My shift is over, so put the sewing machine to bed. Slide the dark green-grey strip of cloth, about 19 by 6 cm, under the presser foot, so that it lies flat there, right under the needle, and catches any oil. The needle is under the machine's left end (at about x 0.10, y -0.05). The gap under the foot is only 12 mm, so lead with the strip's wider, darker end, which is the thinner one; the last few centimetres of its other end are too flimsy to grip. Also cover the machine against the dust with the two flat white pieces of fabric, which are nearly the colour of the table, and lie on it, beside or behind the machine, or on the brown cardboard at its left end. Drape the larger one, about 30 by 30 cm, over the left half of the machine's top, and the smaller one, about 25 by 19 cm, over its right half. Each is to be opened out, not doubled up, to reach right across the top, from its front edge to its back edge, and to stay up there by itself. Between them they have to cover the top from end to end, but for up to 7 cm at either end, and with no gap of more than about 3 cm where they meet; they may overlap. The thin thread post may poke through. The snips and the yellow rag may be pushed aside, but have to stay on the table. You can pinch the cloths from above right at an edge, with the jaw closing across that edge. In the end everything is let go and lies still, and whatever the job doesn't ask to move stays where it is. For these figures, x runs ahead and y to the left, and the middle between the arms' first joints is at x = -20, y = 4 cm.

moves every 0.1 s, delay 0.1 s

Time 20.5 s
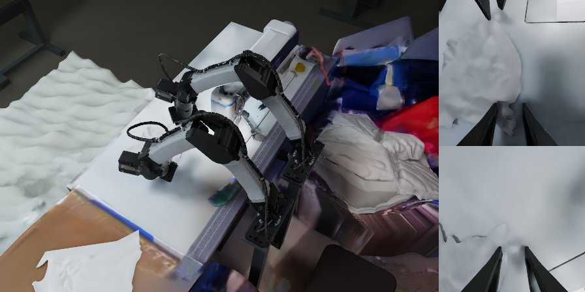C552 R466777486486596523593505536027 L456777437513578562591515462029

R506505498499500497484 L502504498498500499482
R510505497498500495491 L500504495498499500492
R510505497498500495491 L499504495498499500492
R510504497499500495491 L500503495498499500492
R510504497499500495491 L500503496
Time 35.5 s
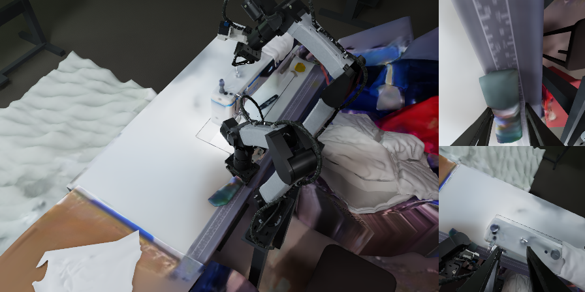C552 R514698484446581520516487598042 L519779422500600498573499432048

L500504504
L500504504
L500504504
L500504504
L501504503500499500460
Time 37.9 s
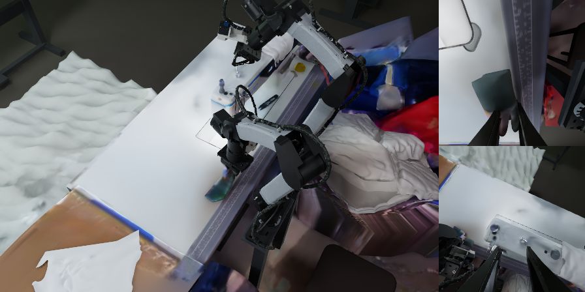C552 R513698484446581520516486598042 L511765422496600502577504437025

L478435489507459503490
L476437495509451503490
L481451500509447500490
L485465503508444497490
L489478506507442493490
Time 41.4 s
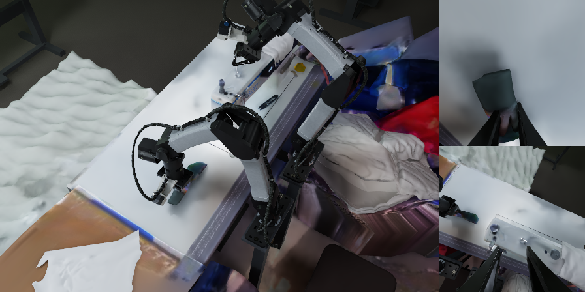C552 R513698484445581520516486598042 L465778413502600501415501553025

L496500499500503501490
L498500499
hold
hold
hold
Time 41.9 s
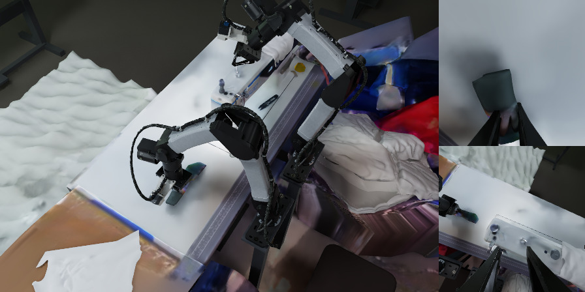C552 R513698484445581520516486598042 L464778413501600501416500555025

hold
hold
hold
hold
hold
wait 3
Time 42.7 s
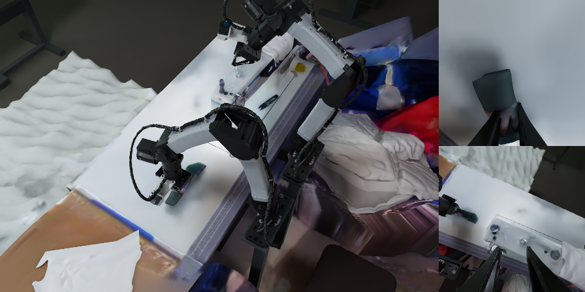C552 R513698484445581520516486598042 L464779413501600501417500555025

hold
L509500511
L518500524
L525500533
L532500541
L535500540
L534500538501496499490
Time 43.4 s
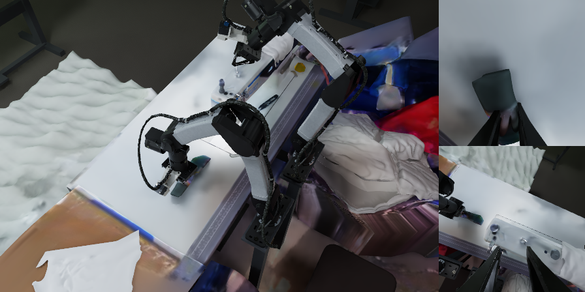C552 R513698484445581520516486598042 L469778423500600500418500557025

L534501537501496500490
L534501537501496500490
L531501533501496499490
L528501529501496499490
L524501526501495499490
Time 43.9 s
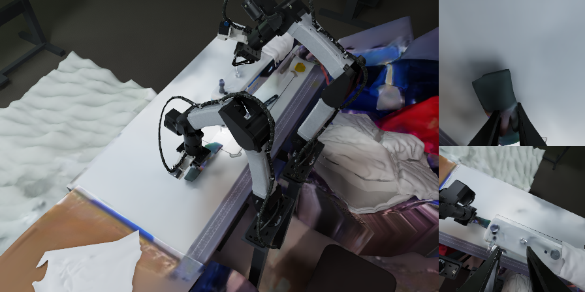C552 R513698484445581520516486598042 L481778438500600500418500558025

L523501525501496499490
L521501525501497499490
L520501525501497499490
L518501522501497498490
L517501519501497498490
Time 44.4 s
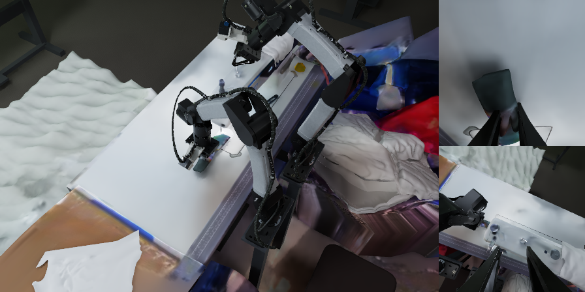C552 R513698484445581520516486598042 L487778446499600500418499557025

L516501516500497498490
L516501516500497498490
L514501511500498498490
L511501506500498498490
L508501502500498498490
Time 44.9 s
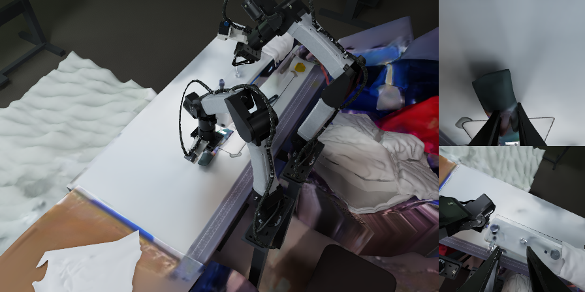C552 R513698484445581520516486598042 L490778452499600501417499556025

L507501501
L507501501
L507501501
L507501501
L506501500
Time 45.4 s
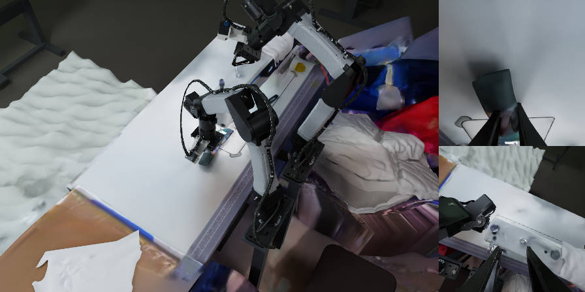C552 R513698484445581520516486598042 L491778453499600501416499555025

L505501499
L503501498
L502501498
L502501498
L501501498
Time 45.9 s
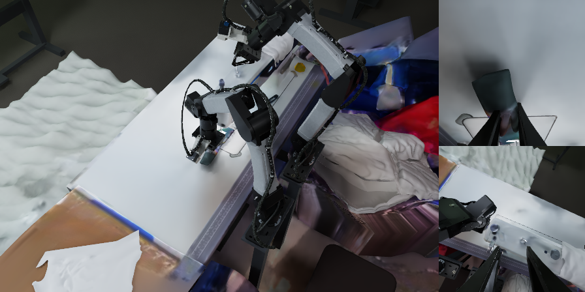C552 R513698484445581520516486598042 L492779453500600501416500554025

L501501498
L501501498
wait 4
L500500499499500500524
L500500499499500500524
L500500499500500500521
L498499501
L498499502
L498499502
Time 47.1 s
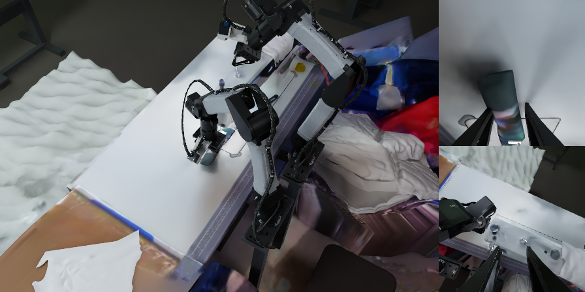C552 R513698484445581520516486598042 L492779452501600500416501554047

L498499501
L498499502
L497483500
L496466498
L486454489500503502500
L473444484502506505500
L455451470502512508500
L443462455499516510500
L437472447497520512500
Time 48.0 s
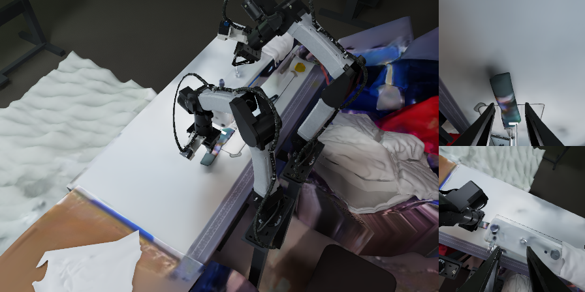C552 R513698484445581520516486598042 L486767446500600500418501558047

L434474448497523513500
L431473450498526515500
L429470452499527517500
L427472451499528518500
L425473451499528519500
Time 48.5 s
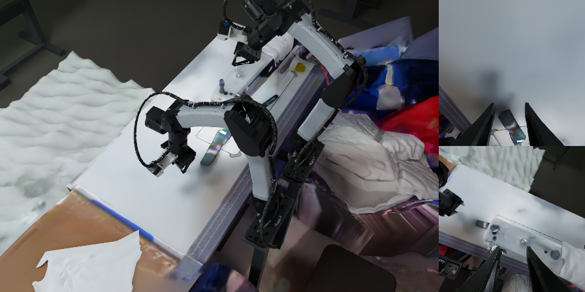C552 R513698484445581520516486598042 L465763423494600497432498573047

L423475450497526518500
L423479449495525517500
L424487447493524515500
L427492445492523514500
L428493443492522514500
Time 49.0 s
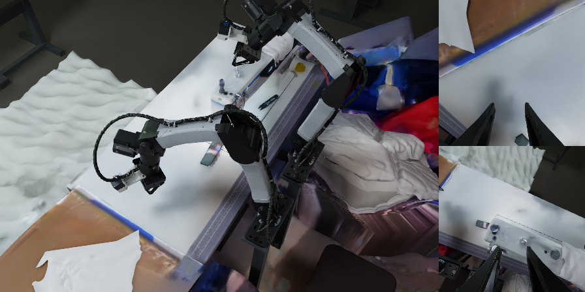C552 R513698484445581520516486598042 L442759402481598497451493587047

L426491443492522515500
L426490442492522515500
L426491442492522515500
L430493445493520514500
L433496449493518513500
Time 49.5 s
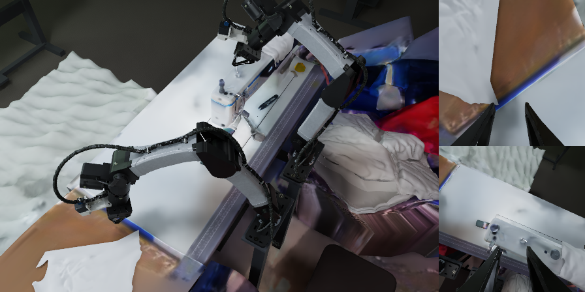C552 R513698484445581520516486598042 L418762376472596494472498596047

L440501459495513511500
L447505468496510510500
L464501481498507508500
L477496489499505506500
L484489493499503506500
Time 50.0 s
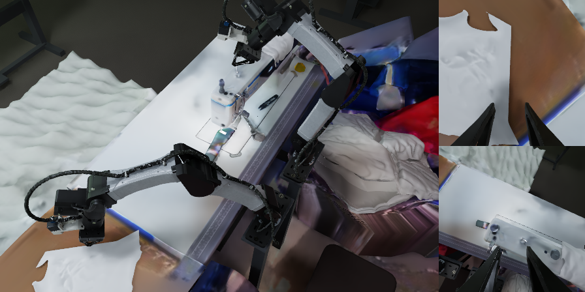C552 R513698484445581520516486598042 L404767366468594494481500598047

L483486493499502508500
L484488493499501508500
L485489493499501507500
L486489493499501507500
L487491494499500506500
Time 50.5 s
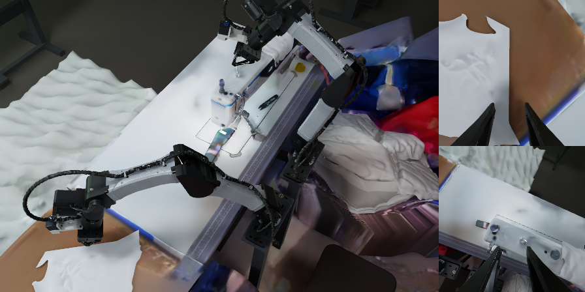C552 R513698484445581520516486598042 L403765365466594494483500599047

L492497496499500504500
L496500499
L498501501
L501502501
L502503501
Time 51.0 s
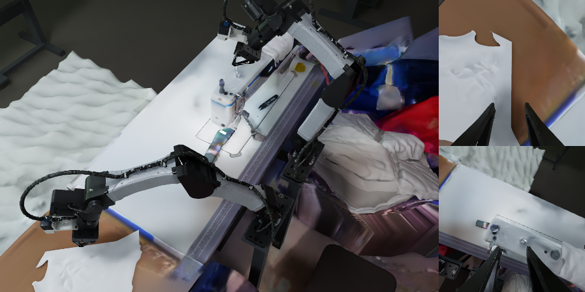C552 R513698484445581520516486598042 L400763364461592493484500599047

L502502501
L502502501
L502502501
L502502501
L502502501
L502502501
L502502501
L502502501
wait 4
L500503499501500500493
L500506499501500500493
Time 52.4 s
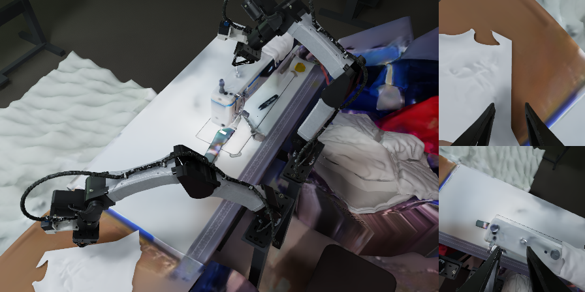C552 R513698484445581520516486598042 L400764364462592494484500599046

L500507499500500500495
L499507499
L497507498
L496506498
L496506497
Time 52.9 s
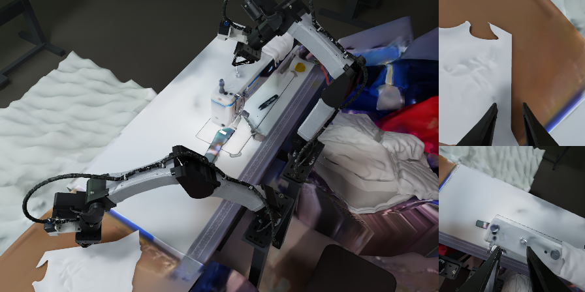C552 R513698484445581520516486598042 L401767364463593494484500599040

L496506497
L496506496
L496507496
L496507496
L497508495
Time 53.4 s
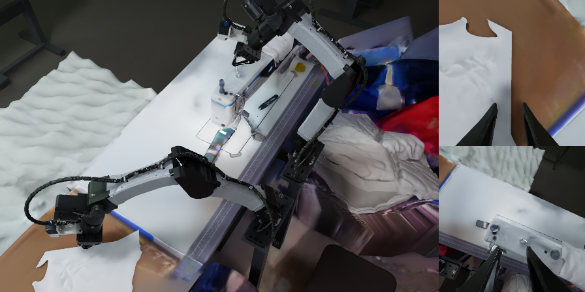C552 R513698484445581520516486598042 L401770364463593494484500599040

L497508495
L496508495
L496507495500501502500
L496508495
L496508495
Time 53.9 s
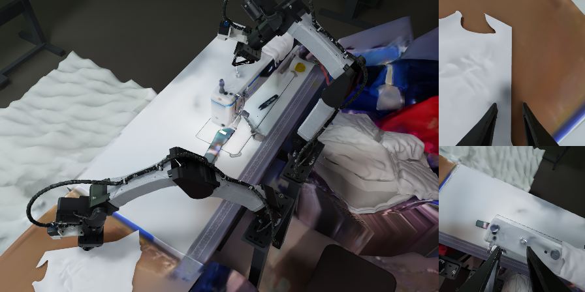C552 R513698484445581520516486598042 L401773364463593494484500599040

L496508495
L496508495
L496509496
L496508496
L496508496
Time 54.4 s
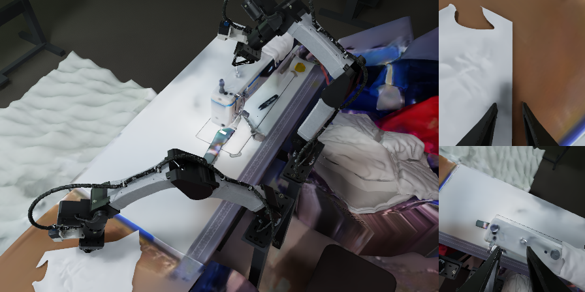C552 R513698484445581520516486598042 L401776363463593494484500599040

L496508496
L496508496
L496510496
L497513496
L498514497
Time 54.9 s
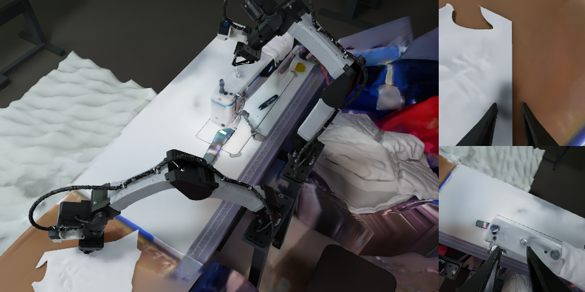C552 R513698484445581520516486598042 L400777363461592494484500599040

L500500500
L500500500500500500500
hold
hold
L500500500500500500460
L500500500500500500460
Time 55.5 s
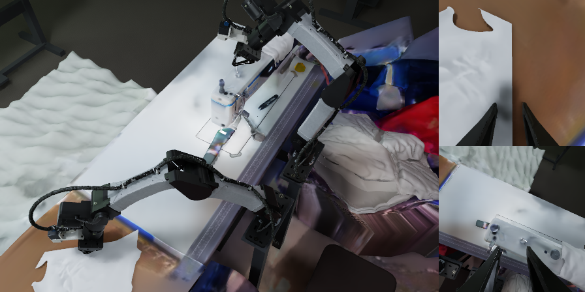C552 R513698484445581520516486598042 L399777362460591492484501599018

L502501502501501499483
L503502501501500499493
L502502501501500499493
L502501502501500499492
L502501502
L502501501
L502501501
L502501501
L501501501
hold
L502495502500501499492
L502489503
L508488514500507499492
L514489524501513499492
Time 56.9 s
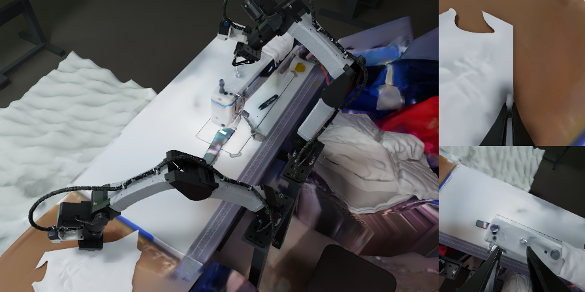C552 R513698484445581520516486598042 L399777363460592494484500599009

L522489537500519498492
L526489549500523498492
L528490558500526500492
L529491563500527501492
L530490563500526501492
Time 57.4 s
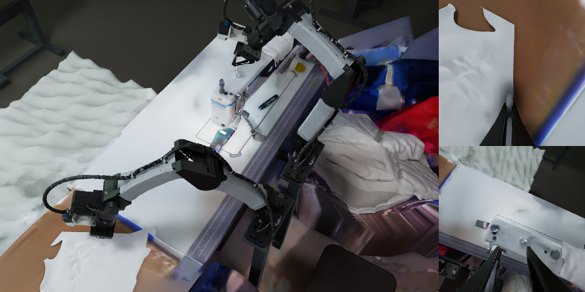C552 R513698484445581520516486598042 L411777378464593503507499600009

L529490562500524502492
L528490561501521503492
L529490560501519503492
L528492559500517503492
L529493559500516503492
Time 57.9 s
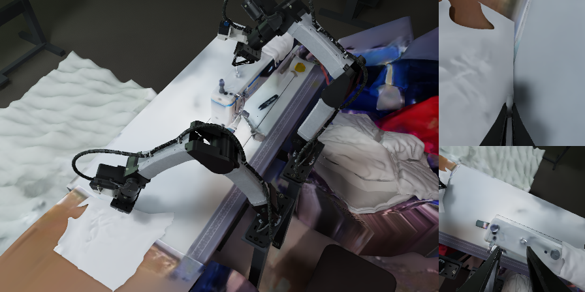C552 R513698484445581520516486598042 L423777399467594512530498595009

L528493558500513504492
L529493556500511503492
L529493555500509503492
L529492554500506503492
L528492550500504503492
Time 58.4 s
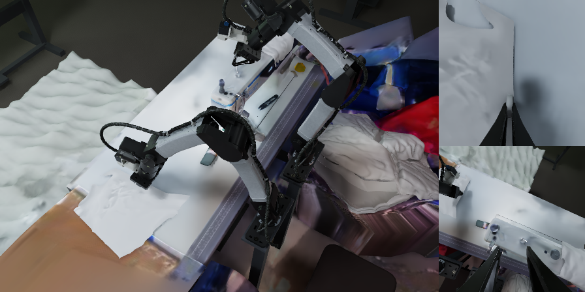C552 R513698484445581520516486598042 L438777425471594518549499587009

L526492546500503503492
L521492538500501503492
L517492531500500503492
L516492528500500503492
L516492527
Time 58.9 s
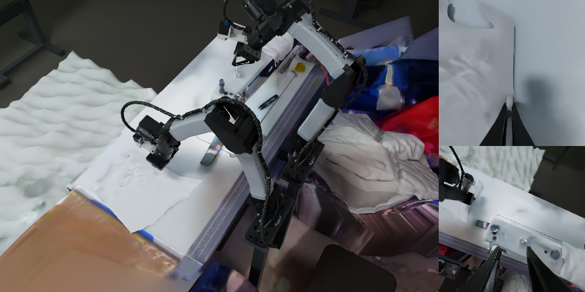C552 R513698484445581520516486598042 L448777439472594519554499584009

L511492518
L505492510
L500492502501498502492
L498492500501498503492
L498492501501499503492
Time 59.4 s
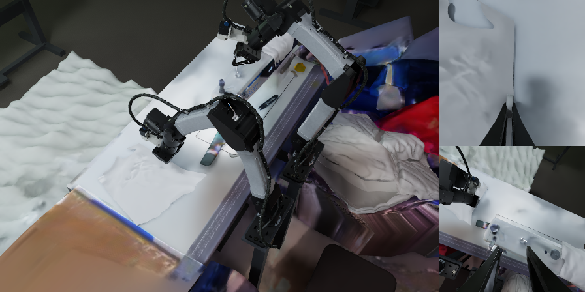C552 R513698484445581520516486598042 L451777445472594519554499584009

L498492500501499503492
L498492500
L498493501
L497493501
L496494502
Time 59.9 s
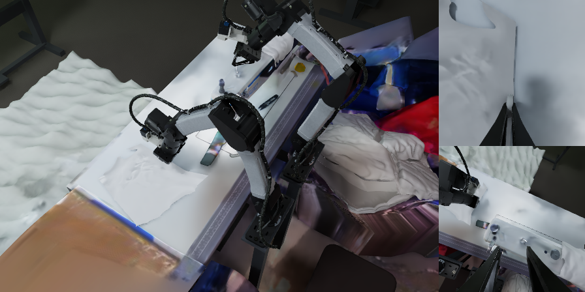C552 R513698484445581520516486598042 L453777445473594519554498584009

L496494502
L496495502
L496496502
L496497502
L496498502
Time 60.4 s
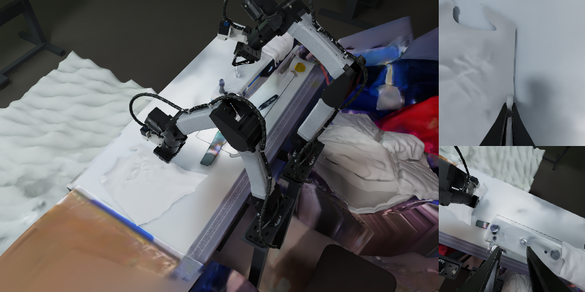C552 R513698484445581520516486598042 L452776445472594519554499584009

L496498502
L496498502
L496498502
L497498502
L497499502
L498499501
L498499501
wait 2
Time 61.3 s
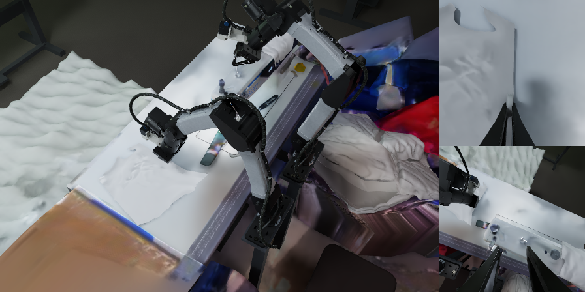C552 R513698484445581520516486598042 L452776445471594520554499584009

hold
L499499501500500500532
L500500500500500500532
L500501500500500499524
L501502499
L502502499
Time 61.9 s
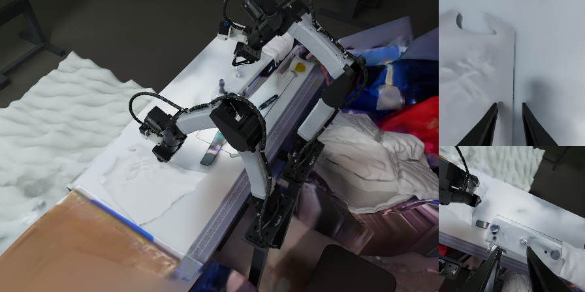C552 R513698484445581520516486598042 L451775445470593520554499584040

L502503499
R481505494497502500500 L503503498
R462510487495505500500 L503503498
R446514484494508500500 L503486497
R440516488493512501500 L504468495
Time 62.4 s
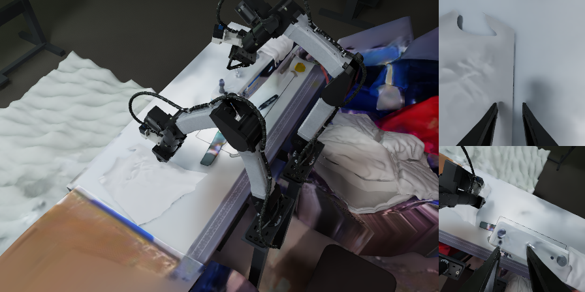C552 R504700478446583515513490599042 L451775445471593520554499584040

R440514493494516502500 L488460484
R440510494494517503500 L473458473
R441512492494517504500 L458471460
R442516491494516504500 L454486452
R445523490496516502500 L456502457499506497500
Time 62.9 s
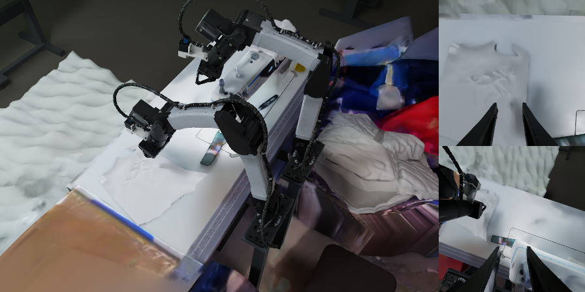C552 R483707471448585513522499597042 L440759438466592521551499586040

R446527490498516502500 L460515463500509495500
R449532490500516501500 L463520471502514496500
R452536491501516501500 L463518476505516498500
R454539492501516501500 L462518480507518499500
R454540492502516502500 L462519482509519500500
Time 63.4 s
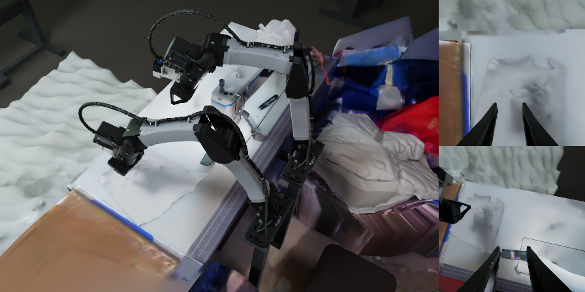C552 R465722463453587516534502594042 L419761422467591524556498583040

R455541492502516502500 L461520483509519500500
R455541491502515502500 L463522483510519500500
R455541491502515501500 L479518491507515499500
R456542491503515501500 L496515498505511497500
R461544495503514501500 L509511505503508496500
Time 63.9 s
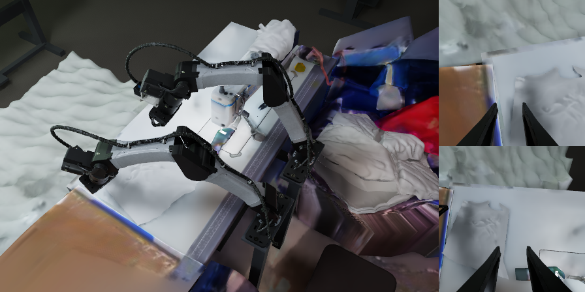C552 R448740456458588521546501589042 L402765413468587536568494574040

R468546498503512500500 L507508507503506497500
R477545505503510501500 L505508507503505498500
R481542510503507501500 L504508506503504498500
R485541512503506502500 L503508505502503498500
R487546513503504501500 L502508503
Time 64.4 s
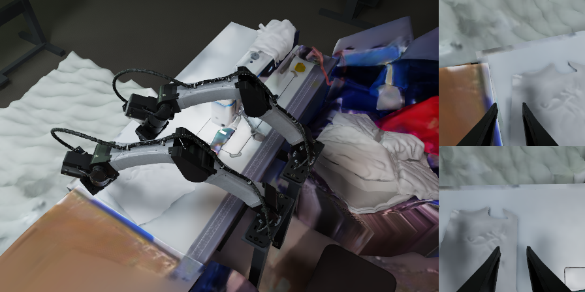C552 R438756453460588525553501585042 L403765414471587540571491570040

R493540513503504499500 L501506501
R497529511503504499500
R499516510503503499500
R500510510503503500500 L499498500
R502510510503503499500
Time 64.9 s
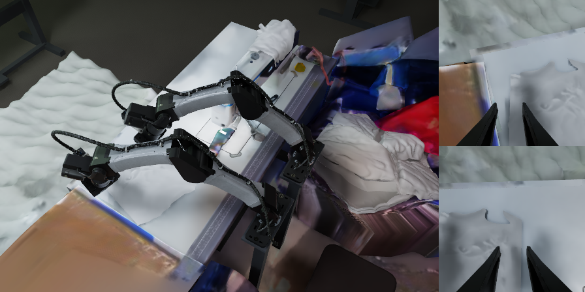C552 R435765453459588525553501585042 L404767414474587541572489569040

R503510510503503498500
R504509510502503498500
R503508508502503498500
R502507506501502498500
R502506502
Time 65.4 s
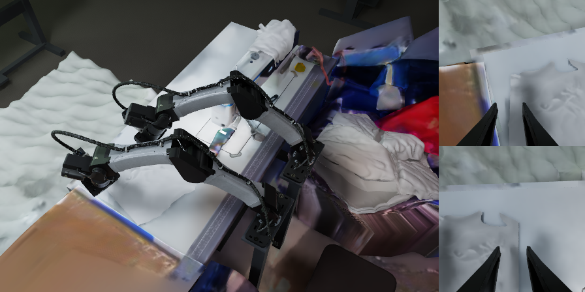C552 R435767456460587528556499583042 L404767414474587541572489569040

R501503500
hold
R500498499
R500498499
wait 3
R499498499
